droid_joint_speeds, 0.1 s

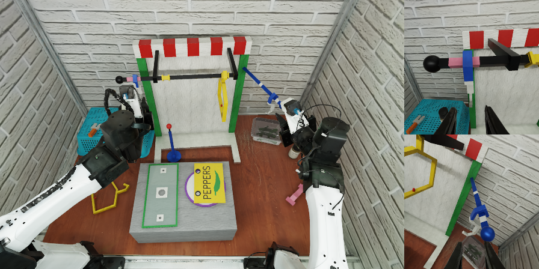R joints -15 61 65 -12 -31 -28, 362 -307 407, 95 29 -13, 32 -86 39, 25. L joints -41 77 76 -2 -46 0, 378 135 439, 100 8 -3, 8 -100 -3, 32. Camera -115 -57 903, 62 0 -78, 0 -100 1

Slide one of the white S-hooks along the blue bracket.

[0.19, 0.14, 0.43, -0.47, 0.32, -0.25, 0.71, 0.00, 0.00, 0.00, 0.07, 0.00, 0.00, 0.64]
